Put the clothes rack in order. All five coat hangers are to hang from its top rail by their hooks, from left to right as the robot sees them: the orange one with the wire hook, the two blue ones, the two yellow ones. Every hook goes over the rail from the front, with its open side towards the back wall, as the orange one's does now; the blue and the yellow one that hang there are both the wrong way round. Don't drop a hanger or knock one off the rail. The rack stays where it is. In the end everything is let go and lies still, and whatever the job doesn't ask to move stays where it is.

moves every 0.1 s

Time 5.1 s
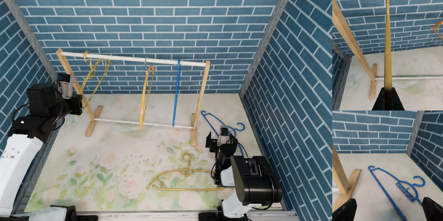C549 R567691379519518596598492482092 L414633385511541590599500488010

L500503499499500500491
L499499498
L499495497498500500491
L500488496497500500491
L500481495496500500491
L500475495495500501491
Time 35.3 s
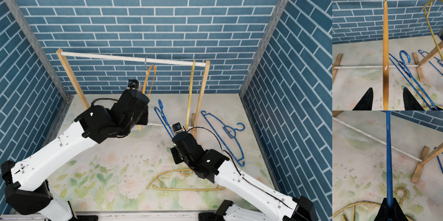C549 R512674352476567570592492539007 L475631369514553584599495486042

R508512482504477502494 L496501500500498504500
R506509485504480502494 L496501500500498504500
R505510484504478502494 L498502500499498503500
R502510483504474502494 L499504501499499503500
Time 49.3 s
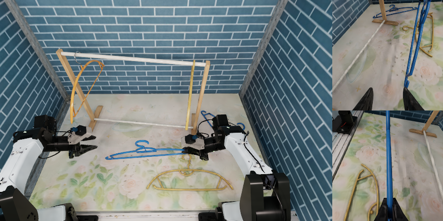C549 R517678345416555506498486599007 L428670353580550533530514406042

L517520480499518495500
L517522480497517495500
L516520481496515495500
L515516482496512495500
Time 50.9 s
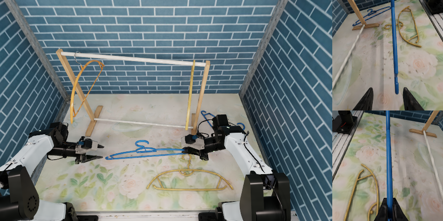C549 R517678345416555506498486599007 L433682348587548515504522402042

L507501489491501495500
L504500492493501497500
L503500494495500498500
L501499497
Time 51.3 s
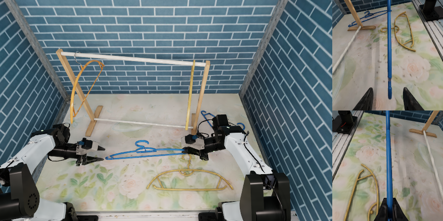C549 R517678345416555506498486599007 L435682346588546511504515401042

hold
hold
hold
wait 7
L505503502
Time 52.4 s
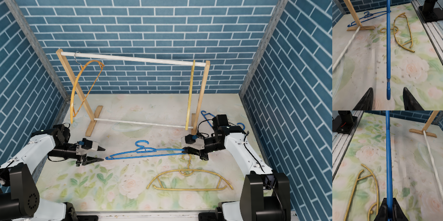C549 R517678345416555506498486599007 L435682345588546510504514401042

L510507502
L519512502
L523515502501500499500
L522513506
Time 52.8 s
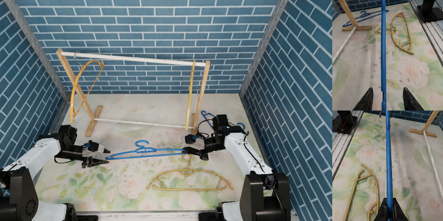C549 R517678345416555506498486599007 L440685344588546508502512401042

L519510509502498499500
L512505510503497499485
L506501508503497499485
L501500508503498500491
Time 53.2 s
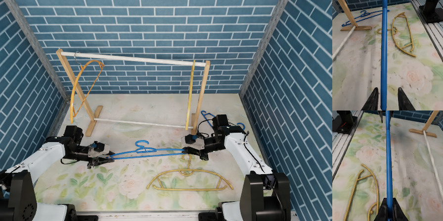C549 R517678345416555506498486599007 L444688345589545508503511401028

L500500505
L500500503
L501500503
L500501502502500500473
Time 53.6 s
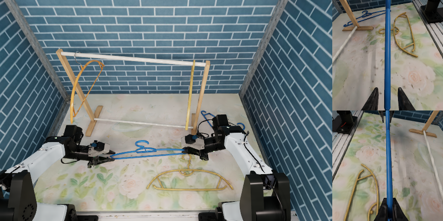C549 R517678345416555506498486599007 L445687346589545510504513401020

L500501501501500500473
L500501500501500500489
L500501499500500500495
L500501499500500500495
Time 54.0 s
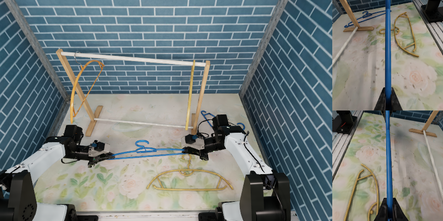C549 R517678345417555506499486599007 L445687346589545510504514401007

L500501499500500500495
R500500499500500500536
R500499499500500500536
R504497499500500500525
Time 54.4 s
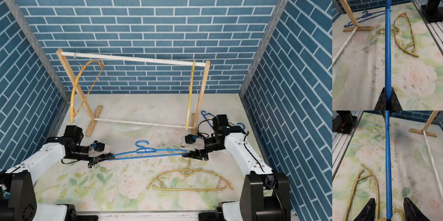C549 R517678345417555506498486599041 L445688346589545510504514401007

R508494499
R518488498
R526484497
R532484495496503498500 L497495499499495500495
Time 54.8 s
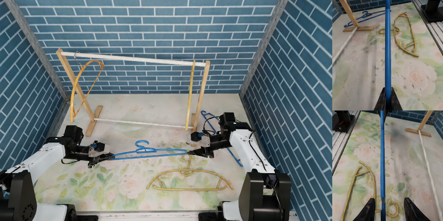C549 R524674347417555510501483599041 L445688346589545510505513401007

R533486493492505496500 L495490498499491500494
R532492493488508493500 L491482498498484500494
R533499497485511490500 L488476501497479501494
R534508501483514487500 L485472508495475501494
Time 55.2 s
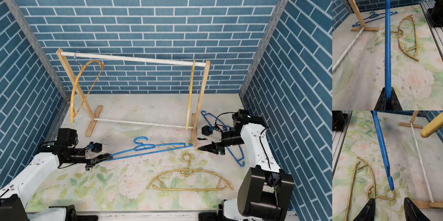C549 R533669349420558515509486599041 L444683343587545519514514402007

R536513505481516486500 L484470513493472500494
R537517509480518486500 L484469517491471500494
R539520512480519485500 L484467520492470500494
R539522514480519485500 L484461524493469501494
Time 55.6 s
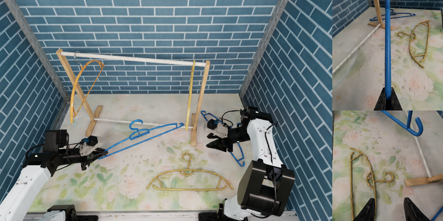C549 R545672354432570519526499597041 L440672345579547540542507409007

R539522516481519485500 L485457526495469501494
R540523518482520485500 L485455526496469500494
R541524519483521484500 L484457525496468500494
R542524520484521484500 L483459525496467500494
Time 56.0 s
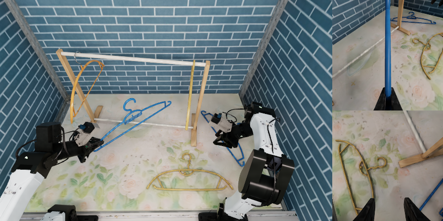C549 R555677360444581518543510590041 L437660350566550556563503423007

R543524522484521484500 L482458525497466500494
R543525522485521484500 L481458525497466500494
R543526522485522484500 L480459526498465500494
R543526520485522483500 L479461527498465500494
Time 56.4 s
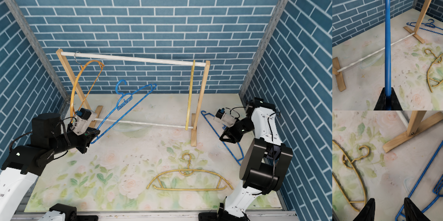C549 R565683367456588516558514580041 L435650354551553568579501439007

R543525521485522483500 L479463526498464500494
R544525521485522483500 L478464527499464500494
R544526520485523483500 L479464527500464500494
R543527518486523483500 L479469525501467500494
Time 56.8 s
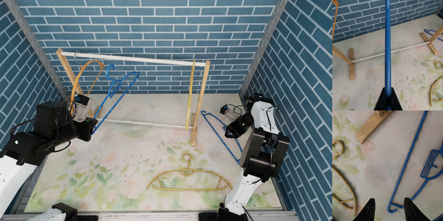C549 R577691376473596511576515563041 L434639360529557577594498466007

R542527516486523483500 L480472523502469500494
R541527515486523483500 L482480517503477500494
R540526514487522483500 L485485513504483501494
R531521508489517487500 L487488509505489501494
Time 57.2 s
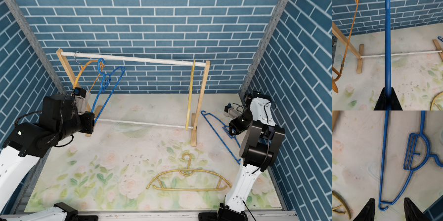C549 R587699382486599504588510546041 L431637363515559579599498483007

R526519504490515488500 L491487509505492501494
R523517502490514489500 L494486509506494501494
R522516502491513489500 L495486509506495501494
R519516500491511490500 L496487508505496500494
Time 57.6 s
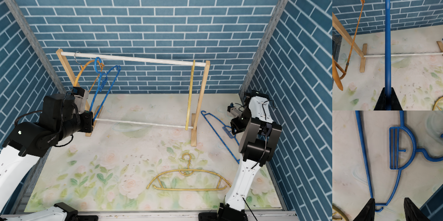C549 R592703385494600499593506535041 L429636364511559580599499487007

R514512497492508492500 L498489507505497500494
R512510497493507493500 L500492506504499499494
R510510497494507494500 L500495504
R510511498493506494500 L501497502
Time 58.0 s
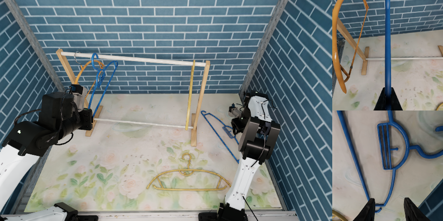C549 R594705386498600496596503529041 L429634365510556582599499489007

R510512498493506494500
R511513498493506493500
R510512496493506494500
R508509496494505494500
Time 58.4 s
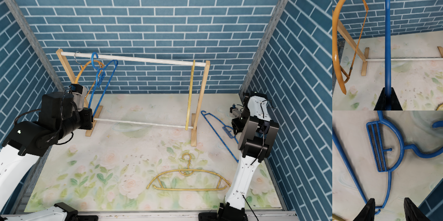C549 R596707387500600493597502525041 L429633366510555583599499489007

R506506496495503495500 L501501499
R505505495496502496500 L502501499
R505505495496502496500 L502501499
R504505495496501496500
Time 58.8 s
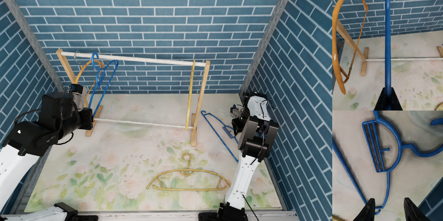C549 R597708387501600492597501523041 L429633365510555583599499489007

R503504496497501497500
R502504497497500498500
R500502498
hold
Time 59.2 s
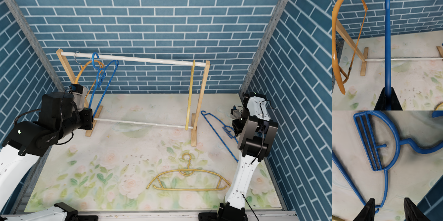C549 R598709386503599489597499522041 L429633365511555583599498488007

hold
R499499501
R499499502
hold
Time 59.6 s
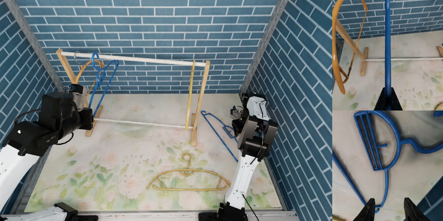C549 R598709386504599489597499523041 L429633365511555583599498488007

hold
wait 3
R499506499 L500498504
R499513499 L500496508501500501494
R498522498 L502494516
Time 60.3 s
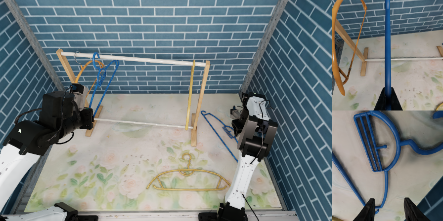C549 R598709386504599489597499523041 L429633366511556582599499488007

R498529498499500501500 L502492523
R499530500 L502494528
R500529502 L502499530
R500525502 L503505527
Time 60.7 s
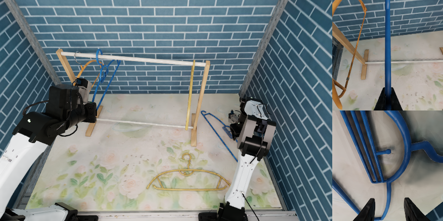C549 R597717385503599487597500523041 L430634373509557582599500488007

R500521502 L503509526503500499494
R500514502501500500486 L503514520503500499494
R500510501501500500486 L502523515
R500507500501500500464 L501525510
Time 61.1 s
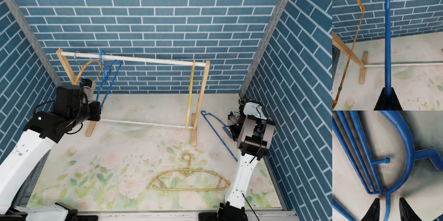C549 R597721386504599488597499523019 L431640379510556582599501488007

R499506499500500500472 L500521506
R499505498500500501490 L499508504503499498494
R499505498500500501493 L497505500
R499505498500500501493 L496503499500499499537
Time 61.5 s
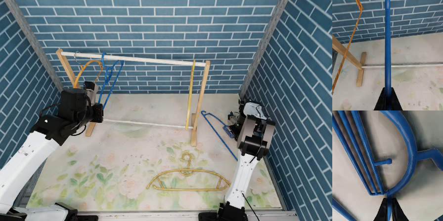C549 R598721386504599488597499523008 L432643380510554583599500488007

R499505498500500501493 L496503498499499500537
R499499498 L496500494499499500526
R499493498 L496498489
R494484493500503501493 L495492478
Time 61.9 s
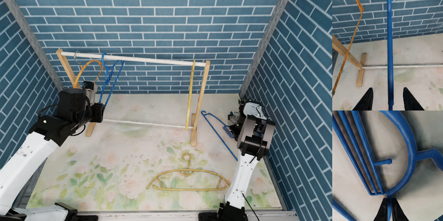C549 R598721386504599488597499523008 L431641379510553584599500488042

R488475488500506501493 L495488468499500501500
R478472478500511502493 L496489465499502504500
R470469472501515502493 L498491466500504507500
R470469474503515502493 L498497473500503509500
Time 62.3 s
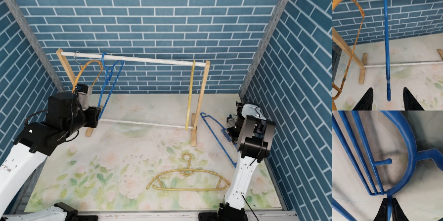C549 R592720379501599485599501516008 L431636371512550586599500485042

R471470477506517501493 L500505477500505513500
R471473479507518501493 L502511479501506515500
R472477480507518501493 L502516480500506516500
R471478482508519501493 L503516481502506517500
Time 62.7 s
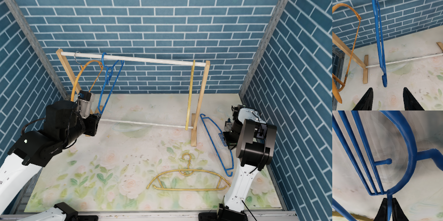C549 R581715368498599484600502500008 L433636364514548586597513477042

R470480482508519501493 L504513482503507518500
R471481481508519501493 L505513483504507517500
R470481481508519501493 L505511485505506516500
R470483481508520501493 L505511485506506516500
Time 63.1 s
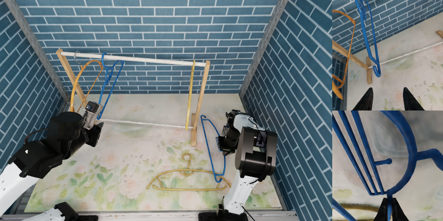C549 R571713359495599487599503484008 L436640357516547587591528468042

R471484481507519502493 L506511486506506516500
R469485481507519502493 L506511486507506516500
R468486481507520502493 L506511487507506516500
R469488481507519502493 L505511488507506515500
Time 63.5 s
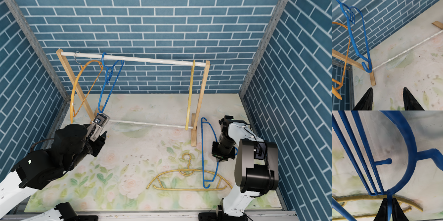C549 R561711350493599490595504469008 L440643352519544588582542461042

R467489482507519502493 L505511488507506515500
R467490483507520502493 L506512487507506515500
R467491485506519502493 L507512487507506515500
R466491485506519503493 L507513487507506515500
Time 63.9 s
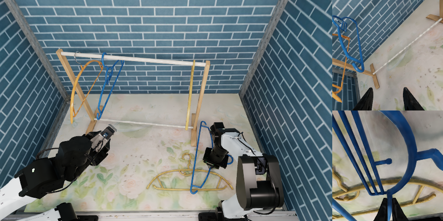C549 R552711343491599493590505458008 L443646347522541588572554457042

R465491486506520503493 L506513487508506516500
R467492487505519503493 L505513488507505515500
R465491488505519504493 L505513487508505515500
R463491489504520504493 L506513487508506515500
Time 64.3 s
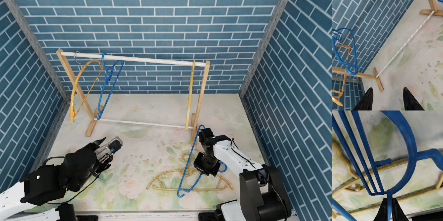C549 R539710335489599496583507445008 L447651342526538589558567454042

R466491491504518504493 L505513488507505514500
R464489494503519505493 L504513488508505514500
R462488496502520505493 L505514488508505515500
R463488497502519506493 L505514488508505514500
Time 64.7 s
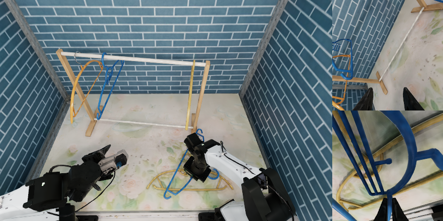C549 R527710330486599496576508435008 L451656336530536588543577454042

R460485504502518506493 L504514489508505514500
R457481512501519507493 L504513490508505514500
R453479516501518508493 L504513489508506514500
R453479520499517508493 L504513490508506514500
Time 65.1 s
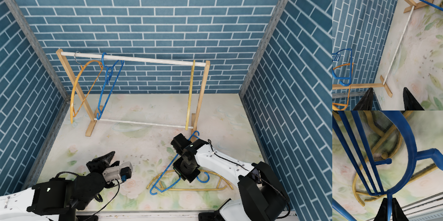C549 R517707331482598496567510427008 L454659333534535588531584455042

R455480521497515508493 L503514490508506514500
R455479524496514507493 L503515490508506515500
R468483517498510506493 L501510494506503511500
R470481516497508506493 L501510495507503511500
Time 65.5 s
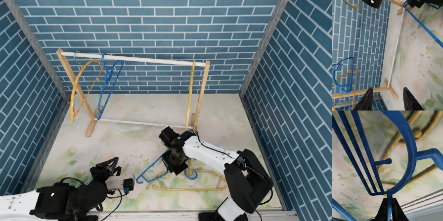C549 R503704337476597494557509418008 L456663329538533586515590459042

R470479517495508506493 L501511495507503512500
R464475523493508507493 L502516493508505514500
R461471521491506509493 L501517495508506516500
R466470514489504509493 L500516497509506516500
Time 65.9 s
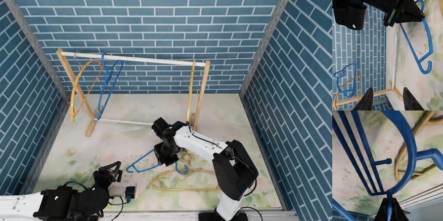C549 R492699344469595490551507414008 L457668326540533586501593464042

R472472508489503509493 L499513498508505514500
R482477503491502506493 L499508498507504510500
R486480496491501505493 L498508501506504510500
R488481494492500505493 L497508502506503511500
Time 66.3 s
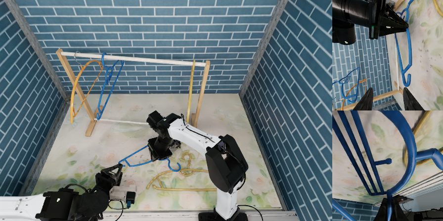C549 R485695346464591481550503414008 L458671326542532585489595470042

R488481494493499505493 L497510503506503511500
R489482495494499505493 L498510502505503510500
R490483496496499504493 L497510503504503509500
R492486496497499503493 L498507502502502506500
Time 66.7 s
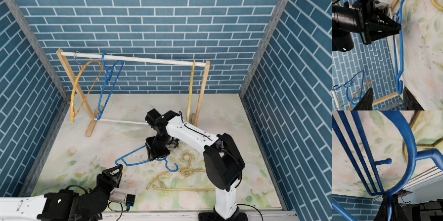C549 R482692345461589477551500414008 L457673326542531585480595475042

R495487497498500503493 L498507503502502507500
R496489499 L497509504503503508500
R497490500 L496512506503503509500
R498490501 L496511505503503509500
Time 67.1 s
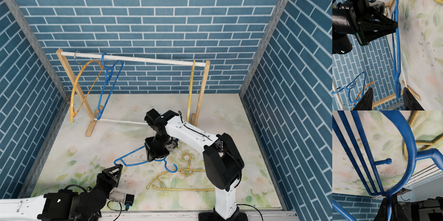C549 R481691344460588474551498414008 L456674328542531585474594479042

R498491501 L499508503502502506500
R498492501 L500505501501502504500
R499494501 L500505500
R500496501 L499505500
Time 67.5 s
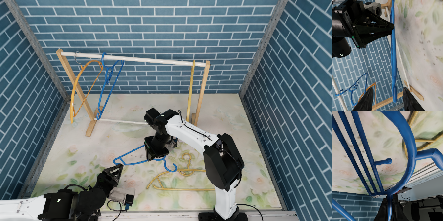C549 R481690344459588474551499414008 L456675328543531585470594481042

R500497501 L499505500
R500497501 L499505500
R500498501 L499504501
L499503501
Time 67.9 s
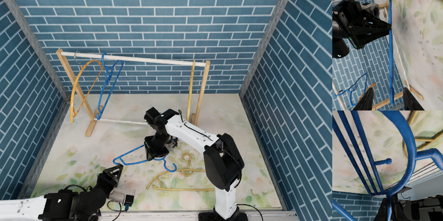C549 R481690344459588474551499414008 L456676328542532585469593481042

hold
hold
hold
L502502505
L504505511500499500500
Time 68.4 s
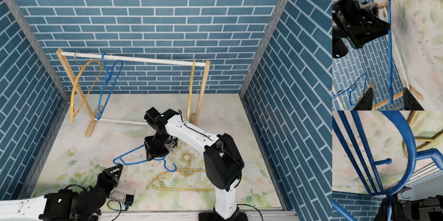C549 R481690344459588474551499414008 L456676329542532585470593480042

L508508518
L513510522501500500500
L515508521
L516503518502503498500
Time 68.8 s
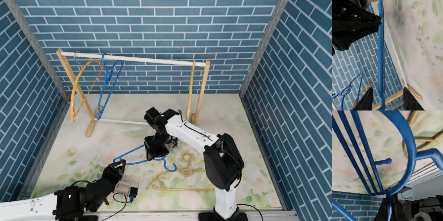C549 R481690344459588474551499414008 L457682336537534586466591478042

L515496510502504496485
L512491504502503495485
L508492501501503496491
L505495500
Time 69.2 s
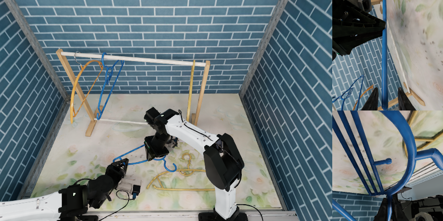C549 R481690344459588474551499414008 L460681338540533586468593479028

L503497500
L503497500
L502497500501500499473
L501498500501500499473
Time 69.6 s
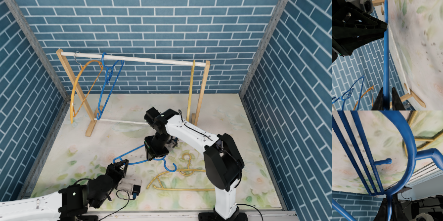C549 R481689344459588475551499414008 L460681338541532586469593480009

L501498500500500500489
L500499500500500500495
L500499500500500500495
L500500500500500500495
R500500500500500500535
R500499500500500500535
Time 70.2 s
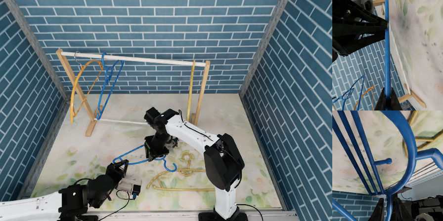C549 R481689344459588475551499414028 L460681338541532586469593480007

R503495501500500500525
R505491502
R510480504500499500500
R516470506501498500500
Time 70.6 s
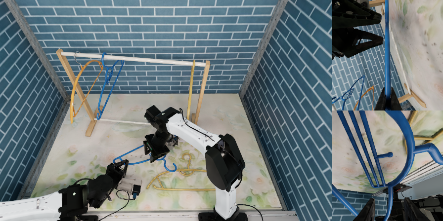C549 R481687344458588475551500414041 L460681338541532586469593480007

R521470499505495502500
R524476489507491503500
R526489477511487504500
R526501473513484504500
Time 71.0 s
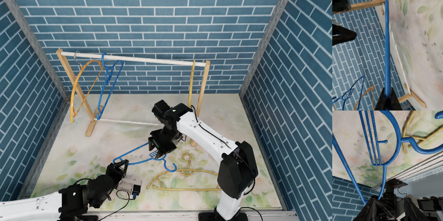C549 R488676341454587481557512419041 L460681338541532586469593480007

R526510474515483505500
R524510480519482507500
R524508485521482507500
R524505489522482508500
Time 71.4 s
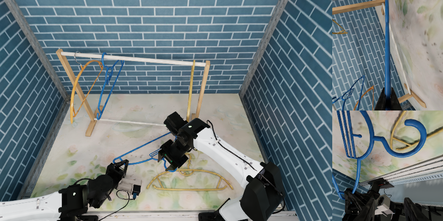C549 R497677331450586487567529432041 L460681338541532586469593480007

R523502493523482507500 L500495502499498496495
R523502493523482507500 L500491503498496493495
R522500494522481506500 L499484506496493487495
R520499495522481506500 L499477509494490482495
